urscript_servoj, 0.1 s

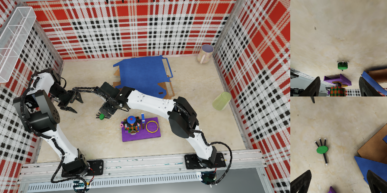R joints 60 127 111 -42 5 3, 296 170 127, 35 41 -84, 82 -58 5, 94. L joints 19 114 89 -81 18 -49, 311 353 95, -15 -38 -91, 94 -35 -1, 65. Camera -111 3 874, 51 -3 -86, -6 -100 0
servoj([1.0408, 2.2156, 1.9390, -0.7285, 0.0868, 0.0451]) # right
rq_move(2) # right
servoj([0.3244, 1.9964, 1.5466, -1.4069, 0.3213, -0.8487]) # left
rq_move(79) # left

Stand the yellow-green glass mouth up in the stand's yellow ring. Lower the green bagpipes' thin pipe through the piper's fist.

servoj([1.0354, 2.0955, 1.9016, -0.8042, 0.1906, 0.1390]) # right
rq_move(0) # right
servoj([0.2822, 1.9629, 1.4810, -1.3538, 0.3448, -0.8968]) # left
rq_move(77) # left
